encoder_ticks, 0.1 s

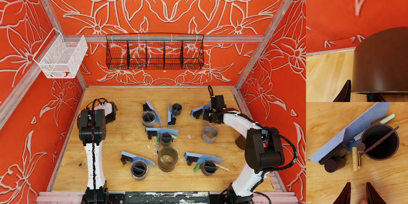R joints 6 102 68 -25 4 21, 436 -266 71, 52 -1 -86, -23 -96 -13, 25. L joints 2 134 93 -66 -62 -92, 375 466 41, -17 88 -45, 96 5 -27, 25. Camera -126 68 894, 64 0 -77, 0 -100 0
2118,3212,2825,1763,2093,2283,25,2066,3574,3104,1292,1340,1003,25

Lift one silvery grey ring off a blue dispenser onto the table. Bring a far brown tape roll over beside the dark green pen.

2118,3229,2836,1776,2074,2270,24,2070,3546,3092,1308,1338,1012,26
